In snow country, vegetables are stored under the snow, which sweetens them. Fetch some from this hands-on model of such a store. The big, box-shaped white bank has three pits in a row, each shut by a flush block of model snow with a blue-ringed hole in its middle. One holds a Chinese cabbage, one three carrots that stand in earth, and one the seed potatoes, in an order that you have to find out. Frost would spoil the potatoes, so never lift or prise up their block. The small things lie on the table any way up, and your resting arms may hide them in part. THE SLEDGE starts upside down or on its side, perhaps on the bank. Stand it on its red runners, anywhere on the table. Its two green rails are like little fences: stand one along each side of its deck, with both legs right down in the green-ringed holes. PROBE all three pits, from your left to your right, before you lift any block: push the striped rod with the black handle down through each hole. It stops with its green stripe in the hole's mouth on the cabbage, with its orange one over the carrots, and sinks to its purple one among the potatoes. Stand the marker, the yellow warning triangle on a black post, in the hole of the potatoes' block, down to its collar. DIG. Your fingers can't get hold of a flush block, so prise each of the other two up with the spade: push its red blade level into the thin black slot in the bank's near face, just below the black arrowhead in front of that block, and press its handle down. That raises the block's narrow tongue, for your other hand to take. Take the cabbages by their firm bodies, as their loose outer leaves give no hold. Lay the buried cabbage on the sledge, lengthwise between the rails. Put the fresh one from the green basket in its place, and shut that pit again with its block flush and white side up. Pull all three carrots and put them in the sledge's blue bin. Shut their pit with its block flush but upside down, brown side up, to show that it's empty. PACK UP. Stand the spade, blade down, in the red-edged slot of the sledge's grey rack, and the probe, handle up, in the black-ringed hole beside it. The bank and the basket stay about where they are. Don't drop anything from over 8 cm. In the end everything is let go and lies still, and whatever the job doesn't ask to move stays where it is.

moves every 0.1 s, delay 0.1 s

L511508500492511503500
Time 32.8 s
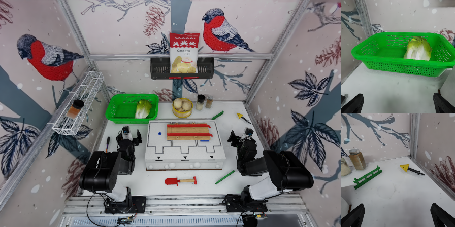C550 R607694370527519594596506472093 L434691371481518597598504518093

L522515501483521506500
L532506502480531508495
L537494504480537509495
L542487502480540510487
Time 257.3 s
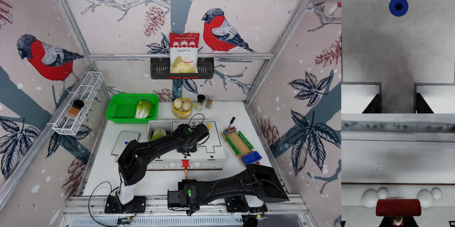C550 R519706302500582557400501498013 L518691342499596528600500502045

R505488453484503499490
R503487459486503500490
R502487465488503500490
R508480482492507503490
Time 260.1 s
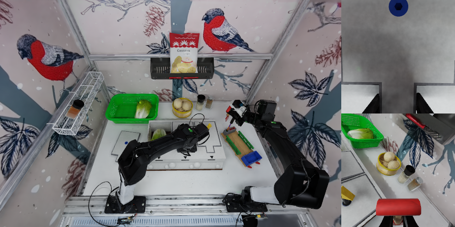C550 R582654386445537575569469566013 L518691342499596528600500502045

R559499528491532527490
R552506510491528521490
R543510498491523517490
R526515496496514511490
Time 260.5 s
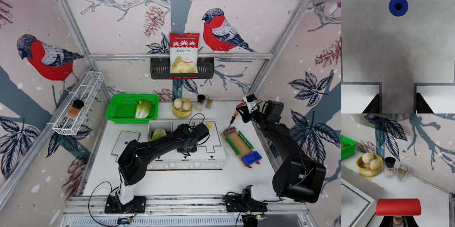C550 R598658390460537584588492546013 L518691342499596528600500502045

R514512498502508505490
R506507502506504502490
R503500505508502500490
R503496507509501499490
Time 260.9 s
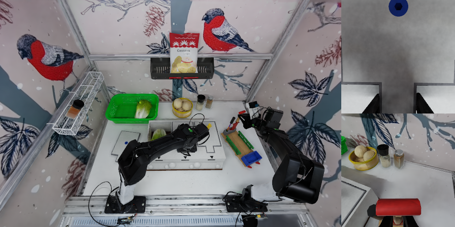C550 R602670387464542583592503538013 L518691342499596528600500502045

R503499507507501499490
R503497507506501500490
R503497507504501500490
R503497506503501500490
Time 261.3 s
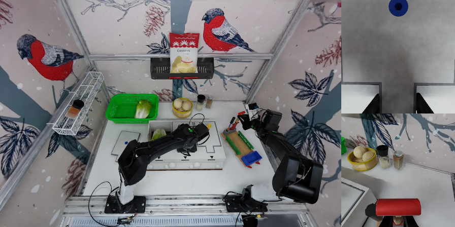C550 R602671387465539585592500538013 L518691342499596528600501502045

R503496506503501500490
R503496506503501500490
R503497506503501500490
R503497505
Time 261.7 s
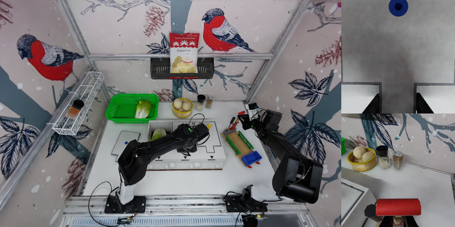C550 R602671387465539585593500538013 L518691342499596528600501502045

R502497504
R501496502
R500496501
R500496501
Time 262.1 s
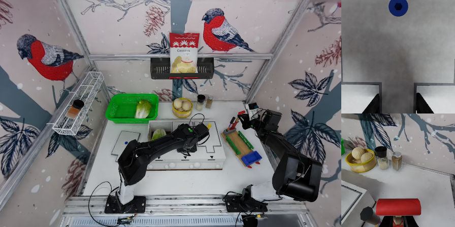C550 R603671388466538586593500537013 L518691342499596528600501502045

R500496500
R500497500
R500497500
R500497500
R500498500
R500498500
R500498500
R500498500
R499498500
R499498500
R500498500
R500498500
R500498500
R500498500
R500501500
R500503500
R500505500499500501490
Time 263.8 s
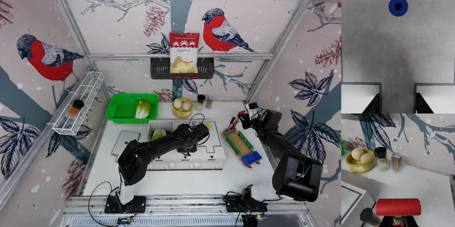C550 R603670388466537586593500537013 L518691342499596528600501502045

R500507500
R500509501
R500510502
R500513502
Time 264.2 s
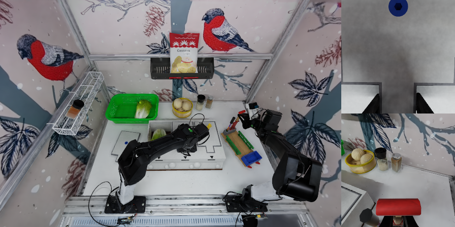C550 R603670389466537587593499537013 L518691342499596528600501502045

R500516501
R500519500498499501490
R499521499
R499520499
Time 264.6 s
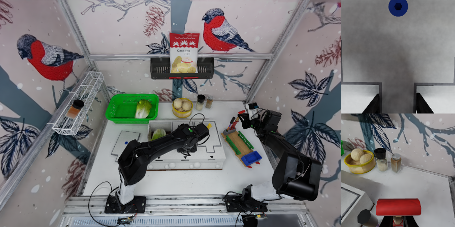C550 R603671389466536587593498537013 L518691342499596528600501502045

R498523499496499501490
R498526498496499501490
R498526498495499501490
R499529497494499502490
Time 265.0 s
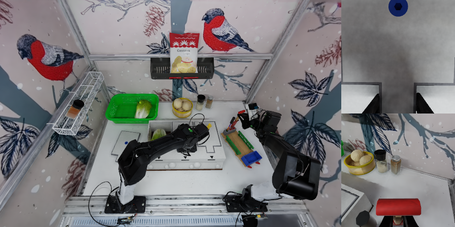C550 R603671390465533588593496538013 L518691342499596528600501502045

R499532496492500502490
R499534495492500502490
R498529495492500502490
R499525495493500502490
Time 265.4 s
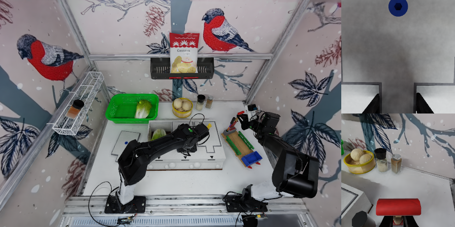C550 R603673390465533588592497538013 L518691342499596528600501502045

R499523496493500502490
R499523495493500501490
R499522495493500501490
R499522495493500501490
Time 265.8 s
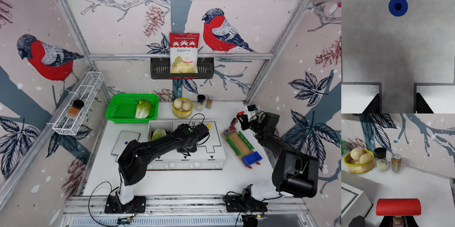C550 R603674390465533587592497538013 L518691342499596528600501502045

R499520496493500502490
R499516496495500501490
R500510497496500501490
R500504498
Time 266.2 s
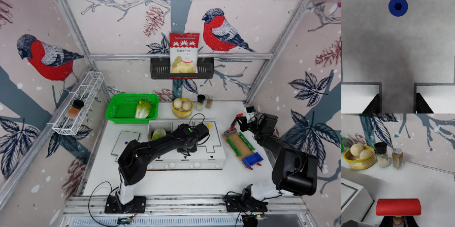C550 R603679389464537586592500539013 L518691342499596528600501502045

hold
hold
R501498501
R501497501
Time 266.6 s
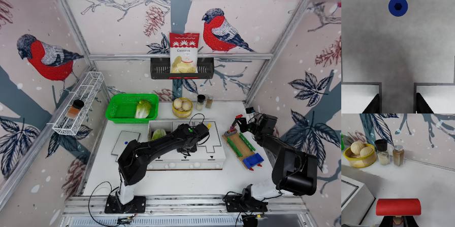C550 R602680388464539585592501539013 L518691342499596528600501502045

R500497502
R500497502
R500497501
R501497501
R501497501
R501497501
R500497501
R500497501
R500497501
R501498501
R500498501
R498494500500500500490 L496494498498500501490
R496491500498500500490 L492488495497500503490
